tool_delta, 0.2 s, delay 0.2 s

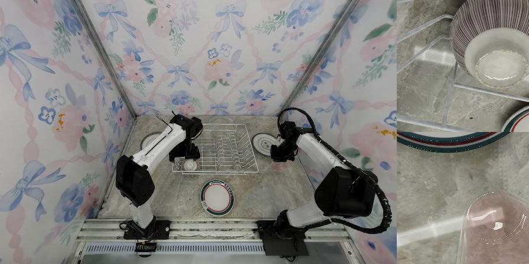R 417 679 351, 5 100 5, 96 -4 -29, 5. L -68 627 322, -8 99 -8, 98 9 18, 93. Camera 796, 0 78 62, 100 0 0

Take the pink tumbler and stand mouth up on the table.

R480503520497490513495 L519522494489511515501
